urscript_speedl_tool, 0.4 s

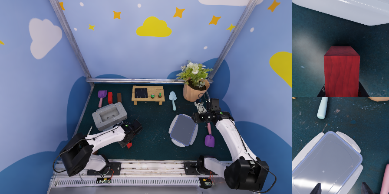R 364 717 410, -8 87 49, 98 -1 18, 48. L -124 838 289, -18 97 19, 70 -1 71, 32. Camera 880, 2 78 63, 100 -2 0

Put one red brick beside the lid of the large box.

speedl(in_tool([0.000, 0.000, 0.000, 0.00, 0.00, 0.00]), a=5) # right
rq_move(125) # right
speedl(in_tool([0.000, 0.017, -0.058, 0.01, 0.00, 0.03]), a=5) # left
rq_move(187) # left
